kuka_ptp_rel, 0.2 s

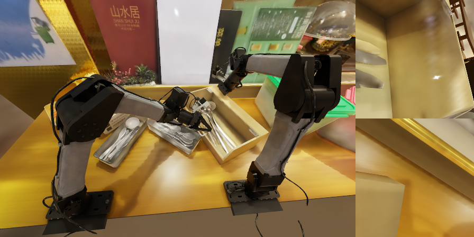R joints -1 111 90 -42 0 -35, 475 -317 118, 45 0 -89, 50 -83 25, 0. L joints -49 124 78 15 60 -36, 222 -173 118, -39 -88 -27, -50 -5 87, 0. Camera -76 -3 543, 65 -7 -76, -8 -100 3

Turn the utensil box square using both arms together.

R: PTP_REL {A1 0.30, A2 -0.13, A3 0.00, A4 -0.58, A5 -0.40, A6 -1.28}
L: PTP_REL {A1 -1.35, A2 -0.78, A3 -1.93, A4 7.32, A5 -5.52, A6 -4.21}
